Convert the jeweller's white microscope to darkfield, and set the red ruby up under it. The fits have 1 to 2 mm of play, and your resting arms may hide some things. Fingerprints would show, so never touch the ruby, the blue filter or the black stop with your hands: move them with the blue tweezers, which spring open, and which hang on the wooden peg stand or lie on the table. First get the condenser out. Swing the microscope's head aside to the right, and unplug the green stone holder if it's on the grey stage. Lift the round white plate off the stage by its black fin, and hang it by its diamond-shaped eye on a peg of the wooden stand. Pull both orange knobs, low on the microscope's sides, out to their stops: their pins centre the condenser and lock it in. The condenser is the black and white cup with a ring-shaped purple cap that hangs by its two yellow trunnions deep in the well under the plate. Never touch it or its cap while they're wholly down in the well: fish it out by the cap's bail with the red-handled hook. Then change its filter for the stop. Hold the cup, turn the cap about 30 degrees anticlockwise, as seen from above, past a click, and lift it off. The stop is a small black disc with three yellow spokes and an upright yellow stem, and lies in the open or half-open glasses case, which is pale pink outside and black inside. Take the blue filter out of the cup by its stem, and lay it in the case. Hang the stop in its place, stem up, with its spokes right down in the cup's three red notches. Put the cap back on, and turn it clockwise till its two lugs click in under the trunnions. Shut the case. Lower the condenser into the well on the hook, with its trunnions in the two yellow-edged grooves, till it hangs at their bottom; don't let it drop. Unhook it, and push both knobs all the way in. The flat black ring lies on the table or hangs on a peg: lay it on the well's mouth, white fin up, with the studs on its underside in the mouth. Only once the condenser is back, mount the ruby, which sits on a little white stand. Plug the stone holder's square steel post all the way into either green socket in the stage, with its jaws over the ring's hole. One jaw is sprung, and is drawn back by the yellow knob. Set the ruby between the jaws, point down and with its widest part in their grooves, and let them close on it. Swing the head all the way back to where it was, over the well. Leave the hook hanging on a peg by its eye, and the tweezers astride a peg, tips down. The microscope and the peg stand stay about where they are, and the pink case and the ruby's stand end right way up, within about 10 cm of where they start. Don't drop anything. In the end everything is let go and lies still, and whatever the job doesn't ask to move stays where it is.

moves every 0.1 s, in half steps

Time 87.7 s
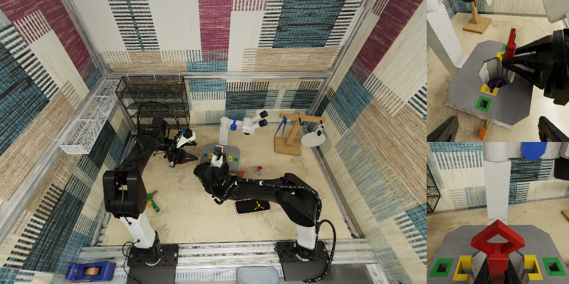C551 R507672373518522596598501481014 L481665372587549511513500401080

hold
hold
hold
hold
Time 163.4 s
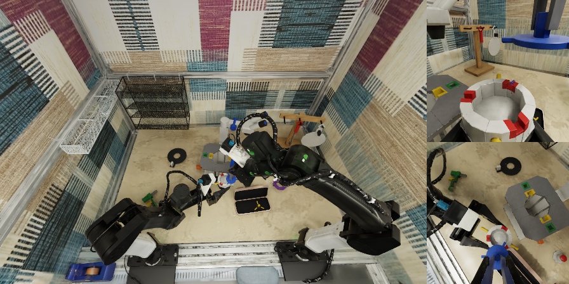C551 R516636331447575538558499582017 L512672337589500545545500411056

R557494452499506498500
R550520469498508496500
R543540483497508495500
R542570491500508496500
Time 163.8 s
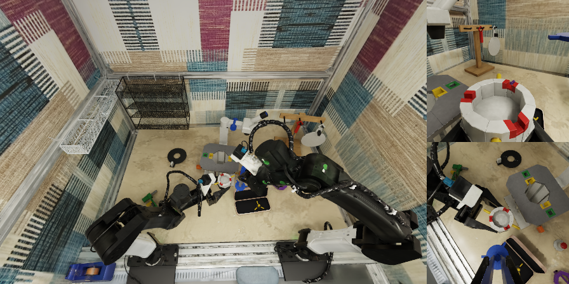C551 R524639325448577538559500581017 L512672337589500545545500411056

R538574501503508501500
R529564508505508506500
R519560515506508508500
R510562515508506512500
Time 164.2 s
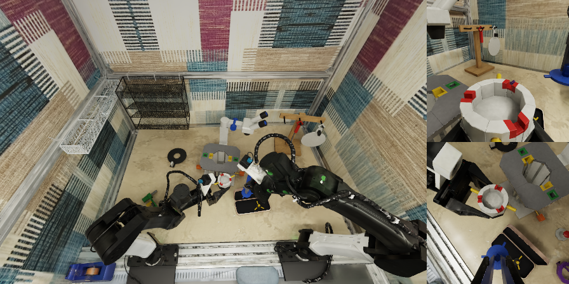C551 R530652325451578539562500578017 L512672337589500545545500411056

R511572514507504510500
R509576514507504510500
R504572513508502512500
R500574513510500511500
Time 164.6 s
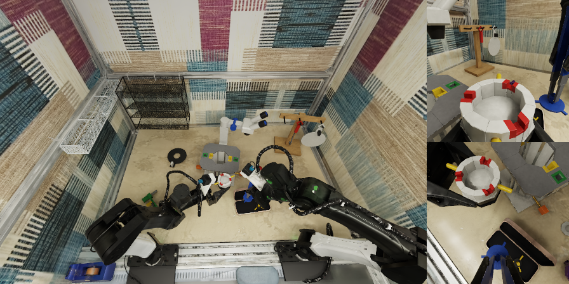C551 R534666326452578540565500576017 L512672337589500545545500411056

R499574512510500511500
R497574512510498511500
R495568512510498511500
R493544512510498511500
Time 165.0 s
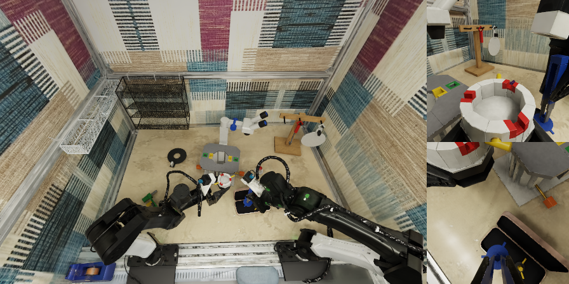C551 R536680326452578541566501575017 L512672337589500545545500411056

R492534511510498511500
R492528511510498511500
R496534506508500507500
R497532504505500506500
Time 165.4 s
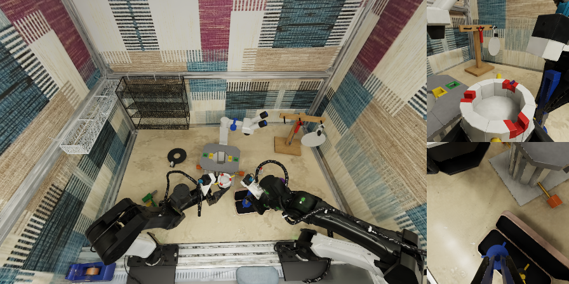C551 R535686327451576542566501575017 L512672337589500545545500411056

R497524504505500506500
R498520505505500506500
R500520504504500505500
R501522502504498505500
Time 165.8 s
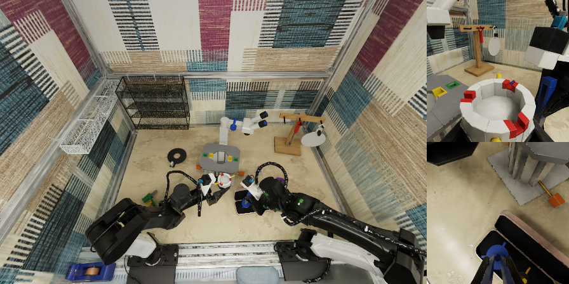C551 R535689328450575543566501575017 L512672337589500545545500411056

R500524500
R500524500
R500516500
R498510501
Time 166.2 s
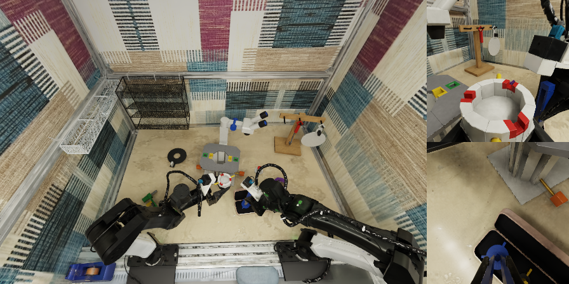C551 R536691328449575543566501575017 L512672337589500545545500411056

R500508500
R502510499
R501512497
R501512497
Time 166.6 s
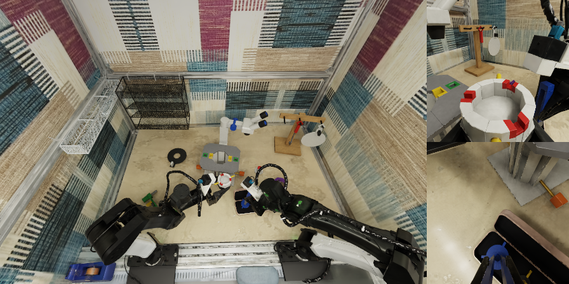C551 R536692328449574543566501575017 L512672337589500545545500411056

R501508497
hold
hold
hold
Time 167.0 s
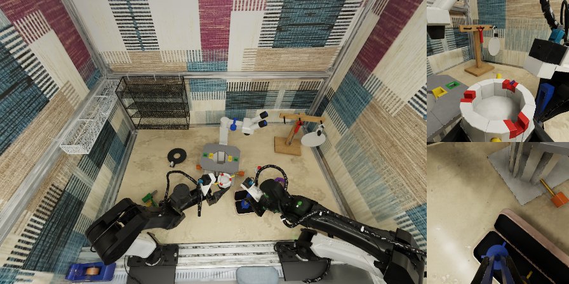C551 R536692328449574544566501576017 L512672337589500545545500411056

hold
hold
hold
R502508499
R502514499
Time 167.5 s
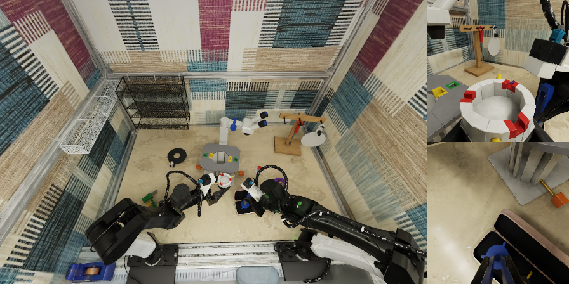C551 R536693328448574544565501576017 L512672337589500545545500411056

R500518500
R496516502
R495516503501500502500
R495516503
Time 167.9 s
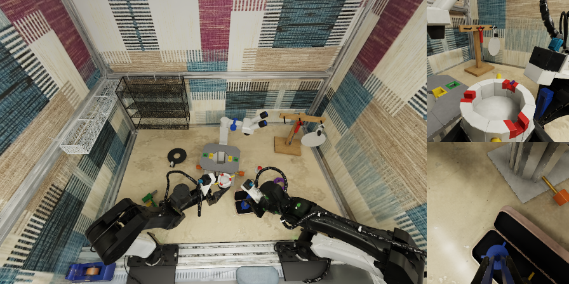C551 R536695328448573544565501576017 L512672337589500545545500411056

R496518502
R497516504
R497518504501502502500
R496520502
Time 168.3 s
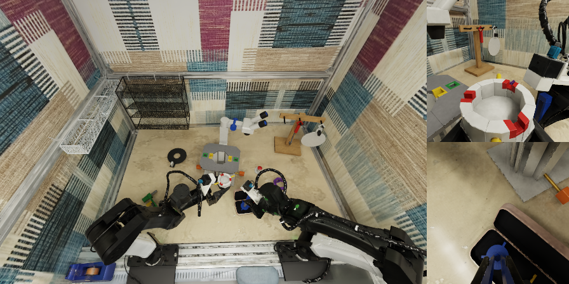C551 R536698328448573544565501576017 L512672337589500545545500411056

R498518501
R497516504
R495514504
R497514504
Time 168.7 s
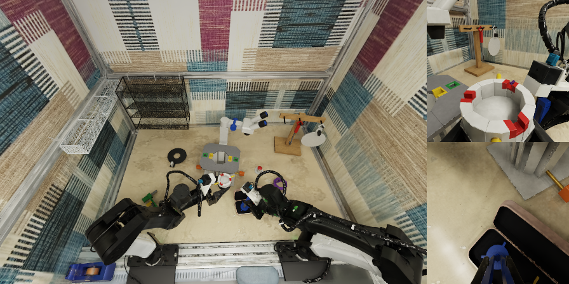C551 R536701328448573544565501576017 L512672337589500545545500411056

R497514504
R499512503
R499512503
R499508503
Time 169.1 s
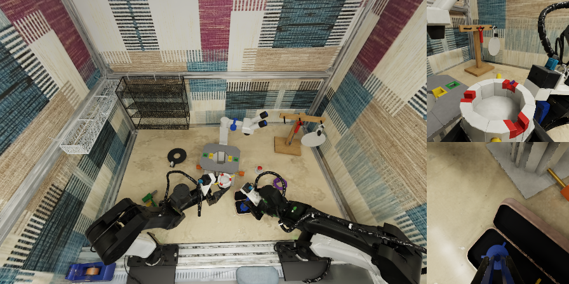C551 R536702328447572545565501576017 L512672337589500545545500411056

R499506503
R498506501
R500506500
R500506500
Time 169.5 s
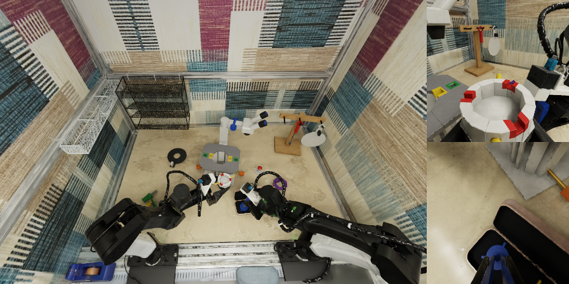C551 R535702328447572545565501576017 L512672337589500545545500411056

R500506500
R502504499
R502504499
hold
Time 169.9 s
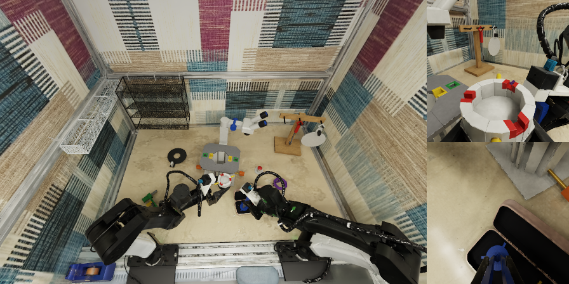C551 R535702328447572545566501575017 L512672337589500545545500411056

hold
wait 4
R500500500500500500506
R500500500500500500506
hold
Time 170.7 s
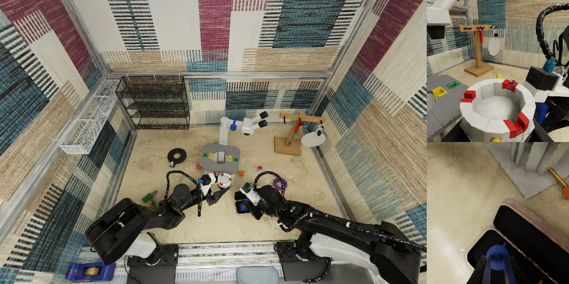C551 R535703328448573545566501575022 L512672337589500545545500411056

hold
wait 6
R500488500
R500478500
R505466502500502500500
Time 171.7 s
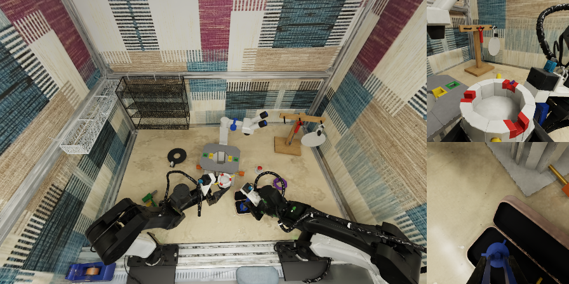C551 R536703328448574544566501575023 L512672337589500545545500411056

R505456506
R523450515501508502500
R542452517500514500500
R557462517498518496500
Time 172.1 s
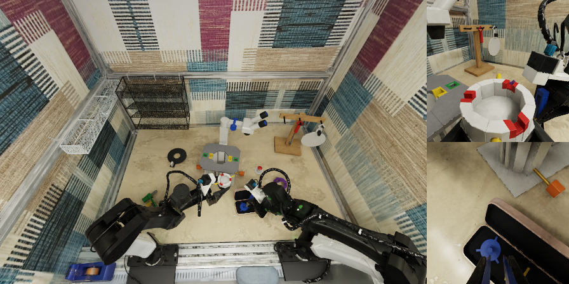C551 R541697329451573547570501571023 L512672337589500545545500411056

R554472509497514495500
R545480505497512495500
R528486502497506495500
R520492499498504496500
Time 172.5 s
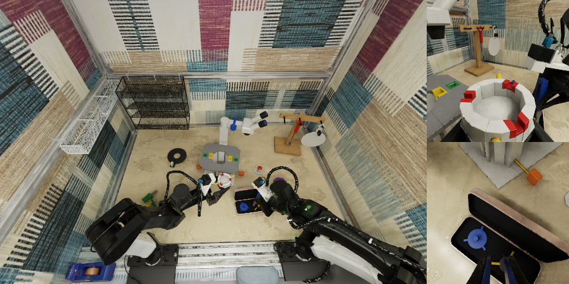C551 R548696330456576549575501566023 L512672337589500545545500411056

R515494504501504497500
R516496506502506499500
R516500506502506499500
R517506503501508497500
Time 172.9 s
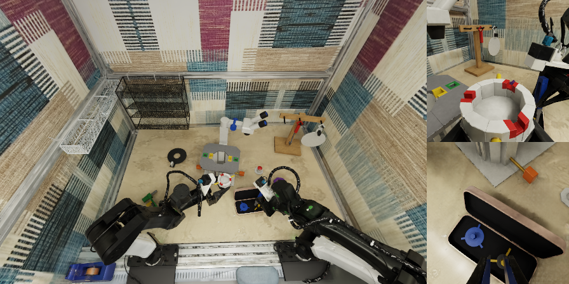C551 R549696330457575550577501564023 L512672337589500545545500411056

R520512499499508498500
R522516500498508496500
R519512502498508496500
R514508502499506498500
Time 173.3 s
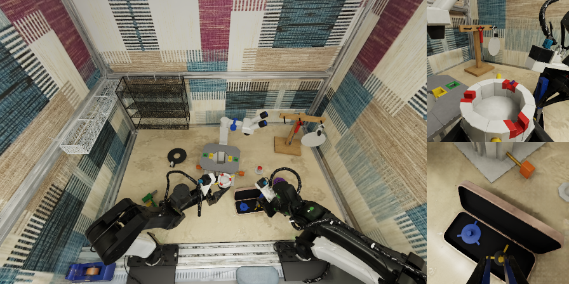C551 R551697330459576550578501563023 L512672337589500545545500411056

R510504502
R510504502
R508502503
R508504503
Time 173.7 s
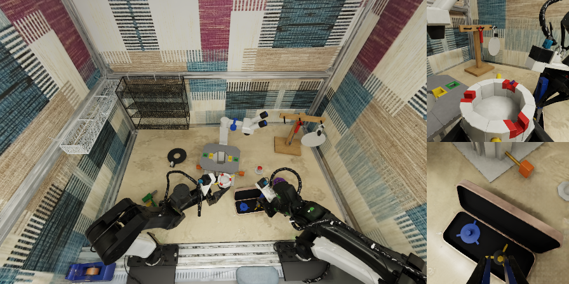C551 R551697330459576551578501562023 L512672337589500545545500411056

R506502504
R505502502
hold
hold
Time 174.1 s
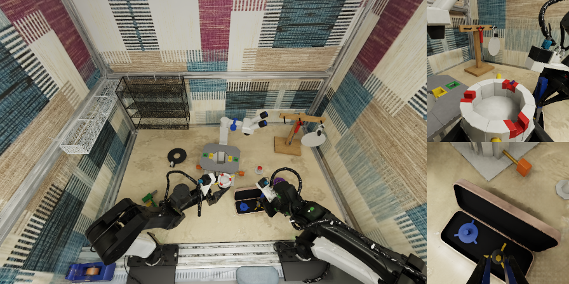C551 R552698330460576551579500561023 L512672337589500545545500411056

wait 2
R502504499
R502508499
R502510499502502499500
R502510499
R499502503
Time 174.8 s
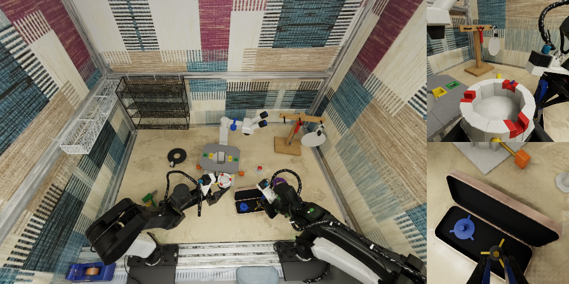C551 R554700329462578551580500560023 L512672337589500545545500411056

R495496504
R493496508
R492500506
R492504506
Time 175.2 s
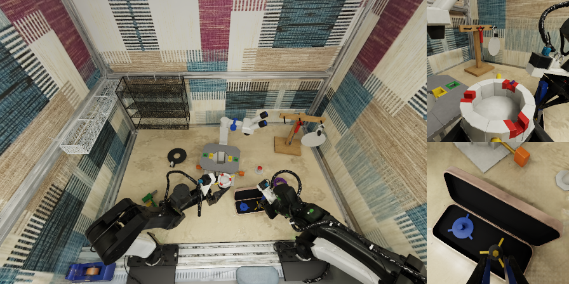C551 R554702329463578551580499560023 L512672337589500545545500411056

R490504507
R491502509504498505500
R489500510504498505500
R488498508504498505500
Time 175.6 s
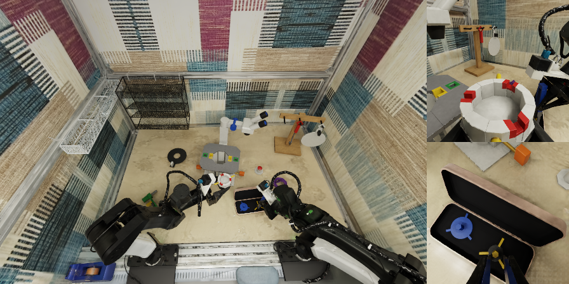C551 R554703329462577551580499560023 L512672337589500545545500411056

R490496507504498505500
R489496505504498503492
R489494505504498503492
R491494504504498503494
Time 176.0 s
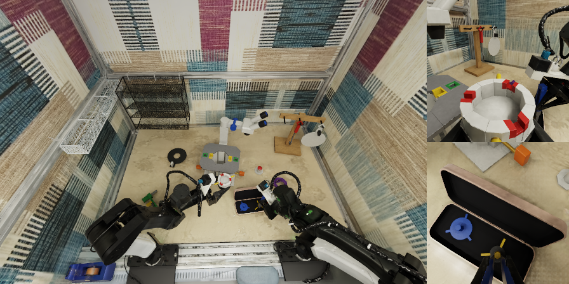C551 R554703329462577552580499560017 L512672337589500545545500411056

R492494506
R494496505
R495496503
R496498502
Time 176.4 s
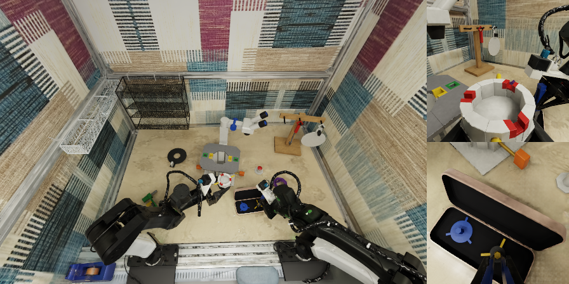C551 R553702330461576553580499560017 L512672337589500545545500411056

hold
hold
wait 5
R499490498
R500480500
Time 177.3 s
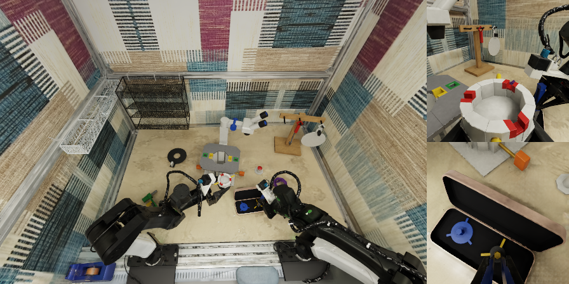C551 R553702330461576553580499560017 L512672337589500545545500411056

R500470500
R498458501
R497452504
R500454500
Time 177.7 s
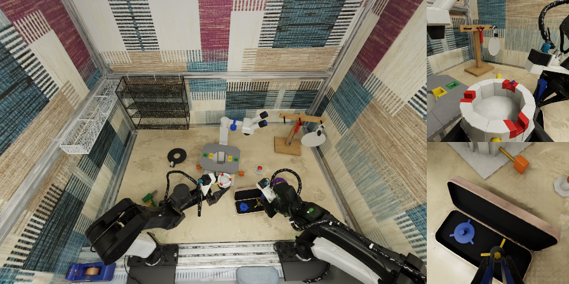C551 R553699330461576552580499560017 L512672337589500545545500411056

R502468499
R503476496
R503484496
R502484499
